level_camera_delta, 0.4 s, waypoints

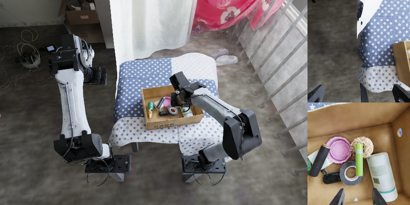R 148 787 484, -1 92 39, 100 1 -2, 40. L -238 593 471, 0 89 45, 100 0 0, 95. Camera 901, 2 85 52, 100 -2 0

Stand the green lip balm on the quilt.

R495559525500498499499
